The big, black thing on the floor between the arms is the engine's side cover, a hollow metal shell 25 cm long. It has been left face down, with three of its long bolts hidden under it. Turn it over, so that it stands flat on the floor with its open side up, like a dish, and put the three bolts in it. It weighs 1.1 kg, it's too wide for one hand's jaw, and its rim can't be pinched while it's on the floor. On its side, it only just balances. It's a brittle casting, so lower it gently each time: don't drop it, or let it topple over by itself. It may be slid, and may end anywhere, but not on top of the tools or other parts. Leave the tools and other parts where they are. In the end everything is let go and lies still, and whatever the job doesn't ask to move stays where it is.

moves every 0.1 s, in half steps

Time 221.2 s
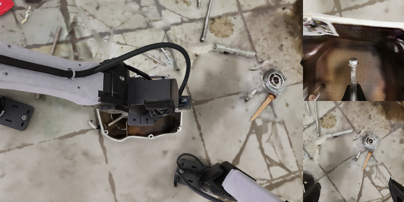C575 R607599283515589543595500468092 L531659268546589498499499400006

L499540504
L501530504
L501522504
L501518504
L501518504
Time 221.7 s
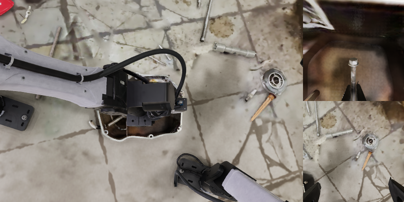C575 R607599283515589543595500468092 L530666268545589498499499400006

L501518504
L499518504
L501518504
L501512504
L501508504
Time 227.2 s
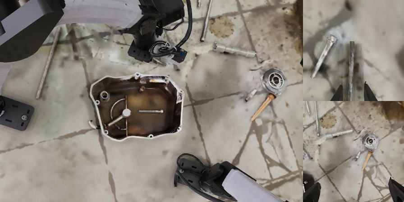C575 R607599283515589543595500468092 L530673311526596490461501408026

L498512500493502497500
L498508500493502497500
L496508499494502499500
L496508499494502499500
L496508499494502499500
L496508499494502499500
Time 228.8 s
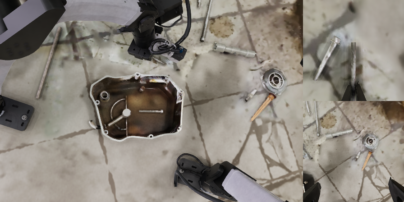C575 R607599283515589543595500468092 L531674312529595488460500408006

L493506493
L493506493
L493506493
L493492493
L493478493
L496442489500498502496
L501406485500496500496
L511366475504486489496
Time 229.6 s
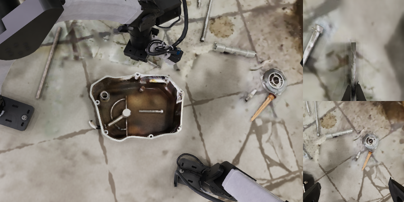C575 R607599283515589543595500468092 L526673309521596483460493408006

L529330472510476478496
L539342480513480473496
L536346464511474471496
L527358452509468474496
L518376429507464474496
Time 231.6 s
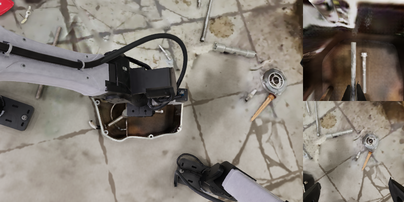C575 R607599283515589543595500468092 L529665274542591497498498400006

L510500500505496493496
L512494500504496491496
L515486501504496491496
L515486501504496491496
L516488501504496491496
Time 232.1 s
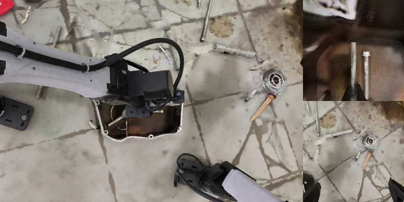C575 R607599283515589543595500468092 L529669274542591497498498400006

L515490501504496491496
L515488501504496491496
L515480501504496491496
L516476501504496491496
L515474501505496493496
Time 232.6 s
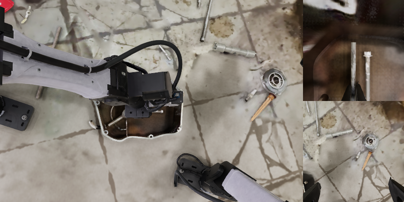C575 R607599283515589543595500468092 L529671274542591497498498400006

L515474501505496493496
L516474501502496491496
L516474501504496491496
L515474501502496491496
L515474501503496493496
L515476501500498492496
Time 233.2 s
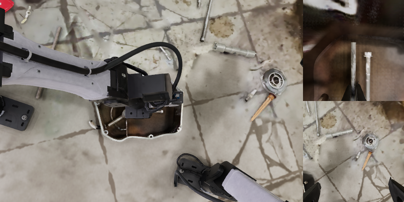C575 R607599283515589543595500468092 L529671274542591499499500400006

L515476501500498492496
L515476501500500492496
L512478500501500494496
L512482500
L508490498
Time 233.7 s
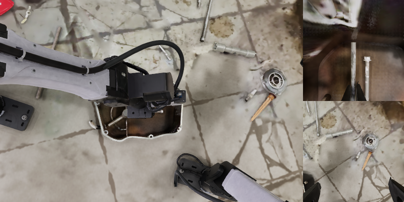C575 R607599283515589543595500468092 L531668274545589500500500400006

hold
hold
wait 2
L498502500500500500514
L498502500500500500513
L498502500500500500509
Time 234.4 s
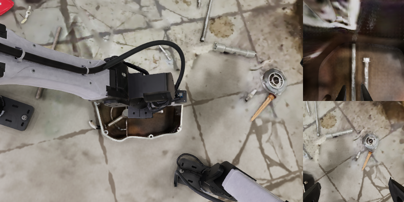C575 R607599283515589543595500468092 L531668274545589500500500400017

hold
hold
hold
L498484500
L498466500
L500424500
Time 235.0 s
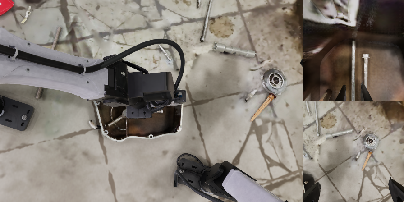C575 R607599283515589543595500468092 L530665274543590500500500400017

L508388500
L516376509501504496505
L520384518501510496505
L523428542503524504500
L523464563506538509500
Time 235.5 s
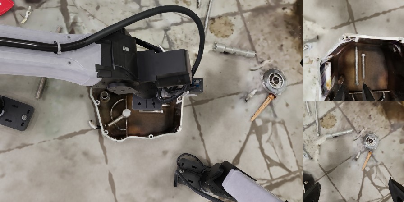C575 R607599283515589543595500468092 L532642277544590500496502400021

L526494578505548513500
L526522578506558519500
L520530547501548514500
L522524547502550512505
L521518553501554514505
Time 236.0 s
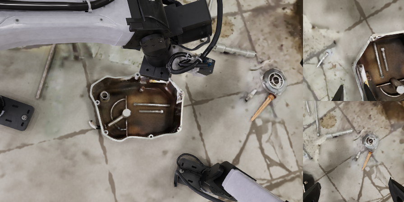C575 R607599283515589543595500468092 L535640292534594494471505404025

L522520547500542510500
L521528555500544510500
L518528558499550515500
L524546569501556514500
L523572573501558514500
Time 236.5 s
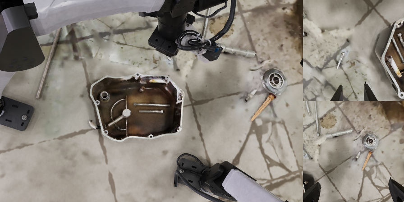C575 R607599283515589543595500468092 L539640304525596491451505413026

L513570544498546513500
L509582533498544511500
L504586530498542511500
L500596533498540513500
L496608533497534515500
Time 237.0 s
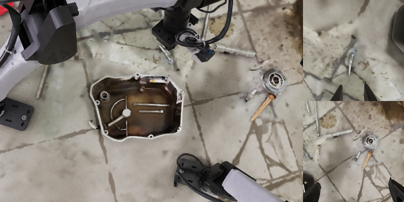C575 R607599283515589543595500468092 L542651312518598489430504429026

L493604528498528513500
L494592522498522511500
L493574516498516509500
L487576509494512511500
L487578509494508511500
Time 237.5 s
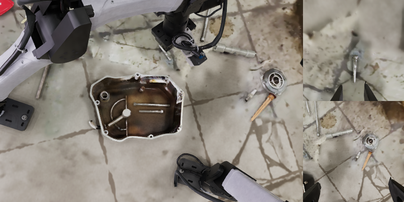C575 R607599283515589543595500468092 L544661315514598489421504438026

L485578507492504512500
L481576506492502512500
L478576502493502514500
L478572500491502514500
L480570502492502512500
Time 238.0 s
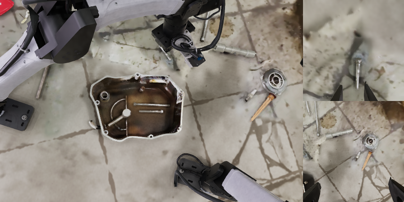C575 R607599283515589543595500468092 L545665316514598490421505439026

L482572502492502512500
L480570500491502514500
L478566500491502514500
L480560500492502512500
L480550502492502510500
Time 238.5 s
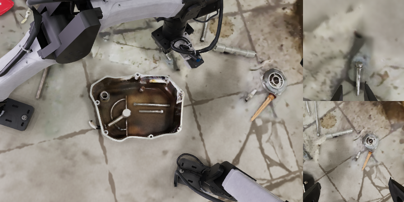C575 R607599283515589543595500468092 L545668316513599489421504439026

L480548502492502510500
L478548500492502512500
L478548500492502512500
L481544498492502510500
L485530497493502507500
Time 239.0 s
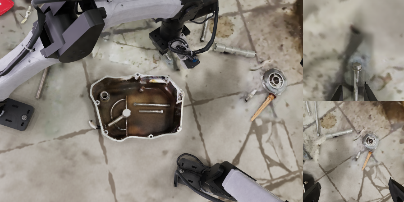C575 R607599283515589543595500468092 L543673317510599488420500439026

L493514495
L499504494
L499502496
L499502494
L501502496
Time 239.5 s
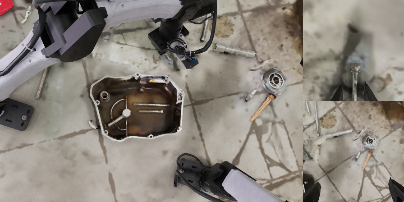C575 R607599283515589543595500468092 L543674317509599487420500440026

L499504496
L501504496
L499502496
L499502496
L499502496
L499502496
L499502496
L499502496
L499502496
L500502498500498500474
L500502498500498500474
L495504497498500502492
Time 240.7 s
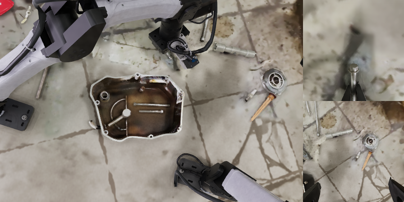C575 R607599283515589543595500468092 L543674317511599487420500440006

L494502499
L496502499
L495502497
L495488497
L496472499
L497440496500494500496
L510408498505490493496
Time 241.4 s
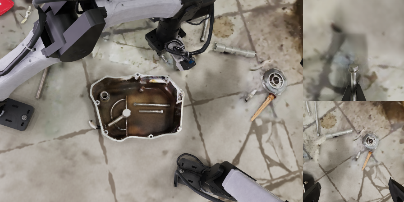C575 R607599283515589543595500468092 L539672314504598482421492440006

L520382490507476482496
L521366482507464474496
L513350465506454470496
L513340454504448469496
L507356444502444469496
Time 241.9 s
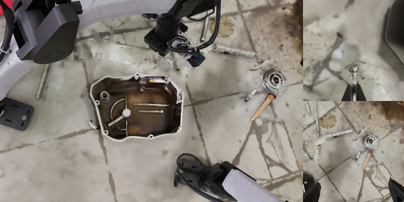C575 R607599283515589543595500468092 L538657308515597483435496424006

L500376439500440471496
L490404431497442476496
L489420425497444476496
L493434442498452480496
L489440443500454482496
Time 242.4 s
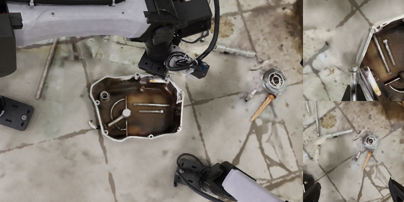C575 R607599283515589543595500468092 L535649292528595485459498409006

L489444443502450479496
L488446451504456481496
L486448442500454480496
L488456441502450479496
L491452455502454481496
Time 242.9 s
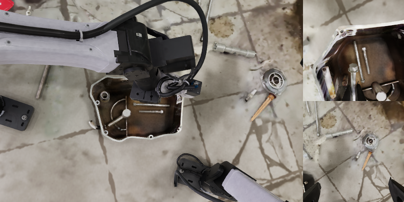C575 R607599283515589543595500468092 L530649278535593490478497403006

L499468465504456479496
L505490476505458476496
L504520491507466482496
L507532505507476486496
L516526517507482486496
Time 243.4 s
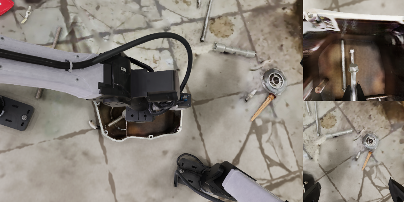C575 R607599283515589543595500468092 L529657269542591494495496400006

L516524517508486490496
L515524515509490492496
L515518515509492492496
L517510515509492492496
L517498515508492490496
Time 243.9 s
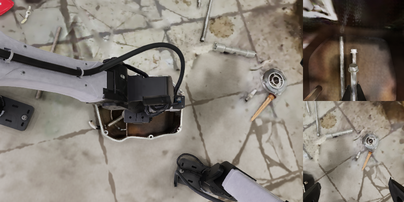C575 R607599283515589543595500468092 L528666270541591495496496400006

L519494515508492490496
L519492515508492490496
L519492515508492490496
L517492515508492490496
L519492515508494490496
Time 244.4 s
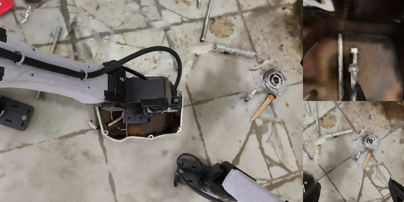C575 R607599283515589543595500468092 L528670270542591495497496400006

L521490514508494490496
L519484515509494492496
L517482515509494492496
L517482515509494492496
L517482515509494492496
L517482515509494492496
L517482515509494492496
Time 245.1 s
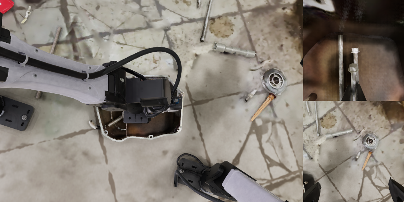C575 R607599283515589543595500468092 L528671270542590495497496400006

L517482513509494492496
L514484509505494495496
L511484506503496495496
L513484502
L512484498
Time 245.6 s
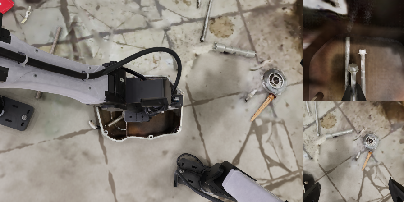C575 R607599283515589543595500468092 L529671272543590500500500400006

L512484498
L510486498
L508488498
L504492499
L502494500
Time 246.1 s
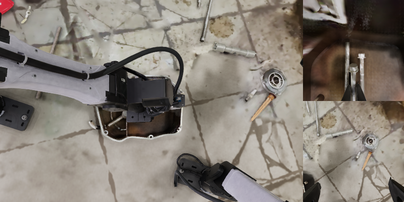C575 R607599283515589543595500468092 L530670272545590500500500400006

L500496500
L500496500
L500496498
L500496500
L500496500
L500496500
L500496500
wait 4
L500500500500500500514
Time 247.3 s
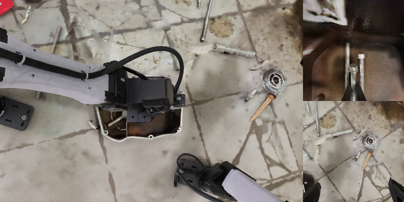C575 R607599283515589543595500468092 L530669272545589500500500400007

L500500500500500500513
L500500500500500500509
hold
hold
hold
L500484500
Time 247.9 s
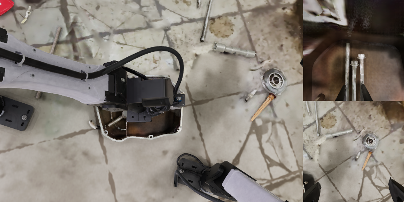C575 R607599283515589543595500468092 L530669272545590500500500400017

L500466500
L506422501
L510388500
L506366499500500492515
L500362498500500492515
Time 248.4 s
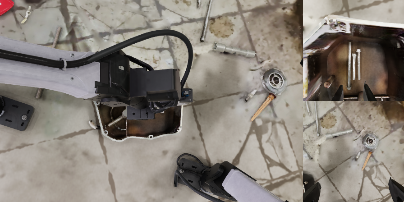C575 R607599283515589543595500468092 L529653272543590500500500400024

L473376495501500494540
L452386493501500494537
L445410491501500496540
L453424489499502496526
L476460493500500498513
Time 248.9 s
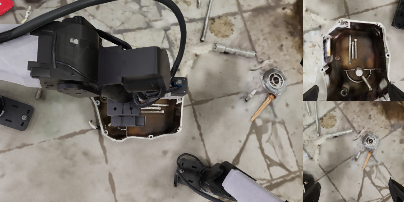C575 R607599283515589543595500468092 L518628270545589500499500400090

L495488497
L503504495
L503508495
L504508497
L504508497
L504508497
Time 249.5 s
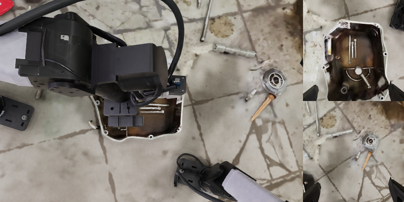C575 R607599283515589543595500468092 L517627270546589499499500400091

L504508497
L502510500
L500508502
L500506502
L500504502
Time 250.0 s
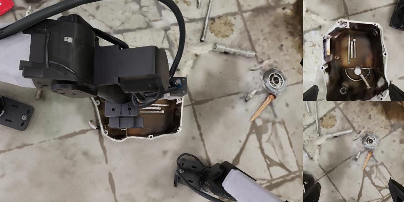C575 R607599283515589543595500468092 L518627270545589499500499400091

hold
hold
hold
hold
hold
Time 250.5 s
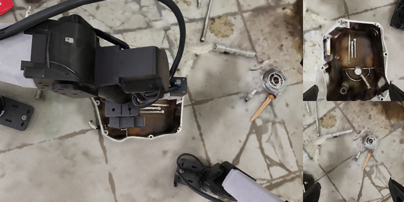C575 R607599283515589543595500468092 L518628270545589500500500400091

hold
hold
hold
hold
hold
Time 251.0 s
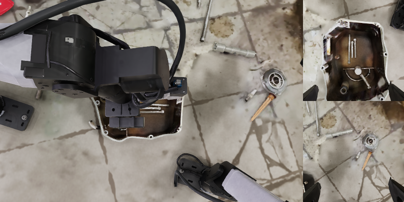C575 R607599283515589543595500468092 L518628270545589500500500400091

hold
hold
hold
hold
hold
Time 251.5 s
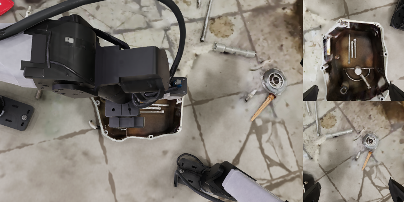C575 R607599283515589543595500468092 L518628270545589500500500400091

done
